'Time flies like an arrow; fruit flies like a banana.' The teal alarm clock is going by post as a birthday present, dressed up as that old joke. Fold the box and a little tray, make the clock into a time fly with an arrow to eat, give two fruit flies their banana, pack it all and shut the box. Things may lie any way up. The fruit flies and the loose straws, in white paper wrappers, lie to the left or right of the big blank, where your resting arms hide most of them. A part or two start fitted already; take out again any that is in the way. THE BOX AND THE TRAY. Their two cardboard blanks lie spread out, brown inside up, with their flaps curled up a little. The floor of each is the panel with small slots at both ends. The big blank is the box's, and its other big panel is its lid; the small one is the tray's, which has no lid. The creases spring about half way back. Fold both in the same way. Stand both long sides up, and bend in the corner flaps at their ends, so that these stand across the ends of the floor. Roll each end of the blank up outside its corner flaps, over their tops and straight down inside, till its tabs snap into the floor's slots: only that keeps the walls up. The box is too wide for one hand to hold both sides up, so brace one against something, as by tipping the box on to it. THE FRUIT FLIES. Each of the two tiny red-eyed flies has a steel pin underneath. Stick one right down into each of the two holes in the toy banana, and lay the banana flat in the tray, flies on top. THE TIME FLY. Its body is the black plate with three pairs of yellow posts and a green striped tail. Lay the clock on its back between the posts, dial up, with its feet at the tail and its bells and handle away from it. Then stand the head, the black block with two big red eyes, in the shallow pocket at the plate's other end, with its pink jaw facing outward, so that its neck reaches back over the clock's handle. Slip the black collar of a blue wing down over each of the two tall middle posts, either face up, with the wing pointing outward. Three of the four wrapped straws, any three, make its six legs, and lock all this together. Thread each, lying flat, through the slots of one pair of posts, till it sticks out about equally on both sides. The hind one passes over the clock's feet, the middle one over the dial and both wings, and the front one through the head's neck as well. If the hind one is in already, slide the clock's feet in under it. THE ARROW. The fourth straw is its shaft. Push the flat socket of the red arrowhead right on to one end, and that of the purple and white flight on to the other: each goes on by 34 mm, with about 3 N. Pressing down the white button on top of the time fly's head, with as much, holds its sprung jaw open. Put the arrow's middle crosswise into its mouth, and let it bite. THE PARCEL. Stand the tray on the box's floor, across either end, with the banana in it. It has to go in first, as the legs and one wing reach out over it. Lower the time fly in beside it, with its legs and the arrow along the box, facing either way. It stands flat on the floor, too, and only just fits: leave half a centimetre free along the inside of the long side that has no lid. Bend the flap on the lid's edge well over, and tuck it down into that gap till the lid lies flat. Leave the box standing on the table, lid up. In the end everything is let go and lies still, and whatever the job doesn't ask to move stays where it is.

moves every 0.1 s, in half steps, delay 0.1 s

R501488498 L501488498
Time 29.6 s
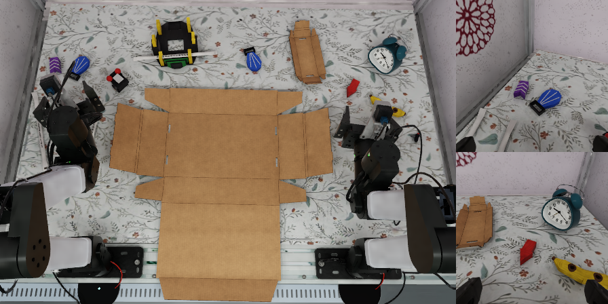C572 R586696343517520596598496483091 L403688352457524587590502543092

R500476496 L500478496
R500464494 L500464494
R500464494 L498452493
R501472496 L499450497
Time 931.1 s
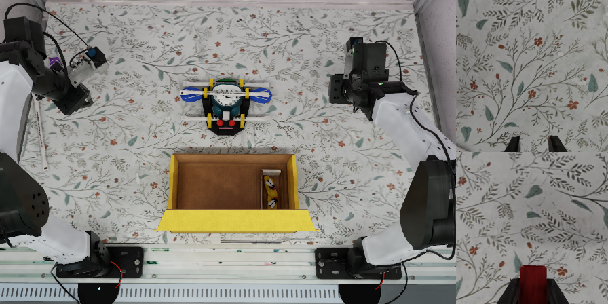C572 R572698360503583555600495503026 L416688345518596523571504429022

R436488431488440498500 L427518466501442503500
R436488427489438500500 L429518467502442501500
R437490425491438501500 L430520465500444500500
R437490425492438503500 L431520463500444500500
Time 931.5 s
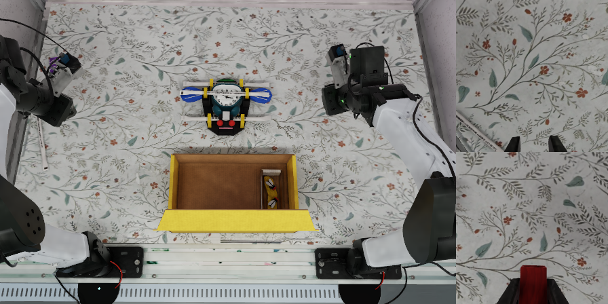C572 R564696353489586550595494530026 L406689338512595527587503451022

R435490422494438504500 L433520462502444501500
R435490422493438506500 L436520459502442501500
R436490420493438506500 L437520457502442501500
R437490418495438507500 L437520457502442501500
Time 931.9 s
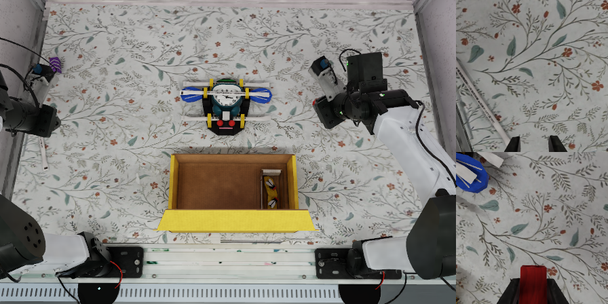C572 R556694344476587542583496556026 L397690331506595531597501477022

R438490416495438507500 L438520455502442501500
R441488413496438509500 L439522453502444501500
R442486412498438512500 L439524453502444501500
R445488409499438515500 L443546457502448501500
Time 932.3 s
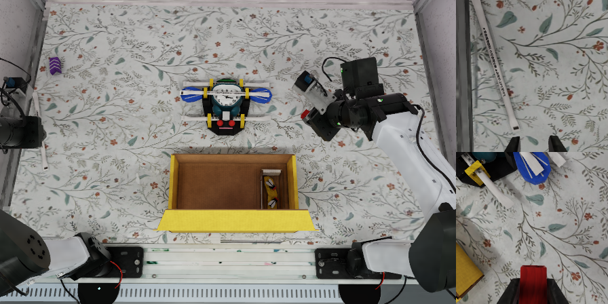C572 R549692335463587533564498577026 L389692324499595533600500504022

R444488406501438515500 L447568460502450501500
R457492428499454513500 L462558477501466503500
R457490428501454515500 L471536491502478505500
R456490424500452517500 L476512506503488508500
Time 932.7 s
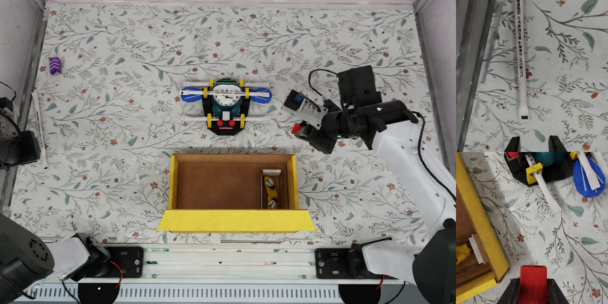C572 R543691327453585524545499589026 L384699317495595531597497524022

R453490414502448518500 L481510504502492507500
R453488416502450518500 L485512499498494506500
R460490425500456517500 L488514498499494504500
R468502437499464515500 L489514496499494504500
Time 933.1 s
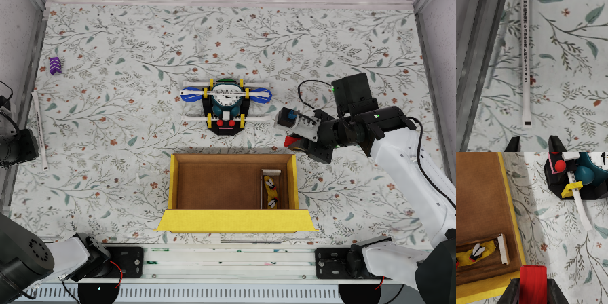C572 R537689318444582514523499597026 L383699318493594533596498526022

R476512446498472512500 L489514496499494504500
R480516452496478511500 L489514496497494503500
R481512459498482510500 L489514494497494503500
R481508465498484510500 L489514494497494503500
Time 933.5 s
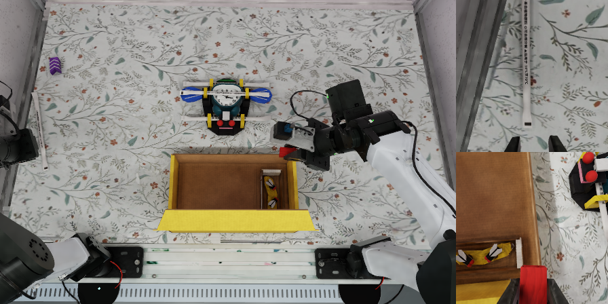C572 R534691314441580507512500599026 L383699318493594534596498526022

R480508467498484510500 L489514494497494503500
R482508468498484510500 L489514494497496503500
R483510470498486510500 L489514494497496503500
R487508472496490509500 L491514495497496503500
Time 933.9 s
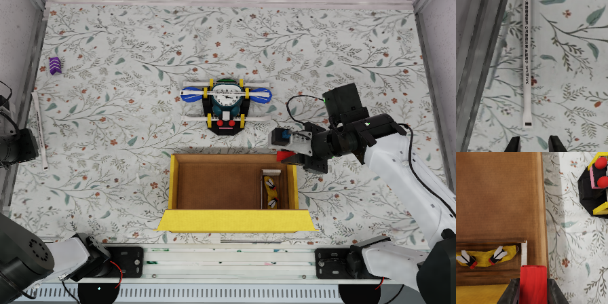C572 R533693312439579504506499600026 L383699318492594534596498527022

R488504474497492507500 L493514495497496503500
R490500477497494507500 L493514495
R490500477495494507500 L493514495
R491500477495494507500 L493514495
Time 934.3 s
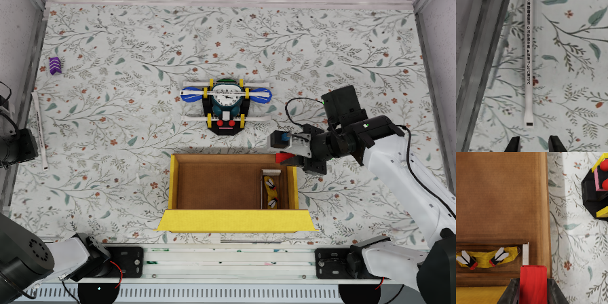C572 R532694311439579504504498600026 L382699318492594534596499527022

R491500477495494507500 L493514495
R491500477495494507500 L495514496
R491500477495494507500 L495514496
R491500477495496507500 L495512496
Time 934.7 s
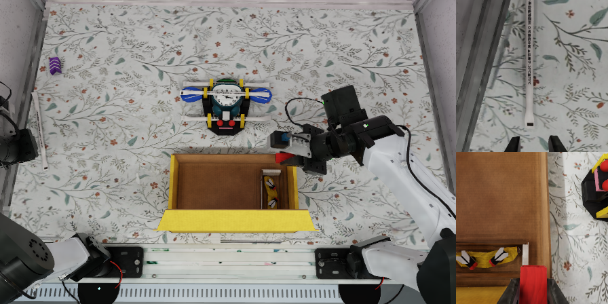C572 R532694311439579504504498600026 L382699318491594533596499528022

R491500477495496507500 L495512496
R491500477495496507500 L497512497
R492500476493496506500 L497512497
R492500476493496506500 L497510497
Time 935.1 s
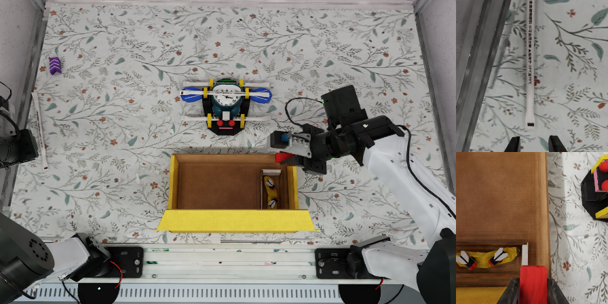C572 R532694311438579504503498600026 L382699318491594533596499528022

R493498480495496507500 L497510497
R494498483496496505500 L497510497
R496498483496496505500 L497510497
R496498483496498505500 L497510497
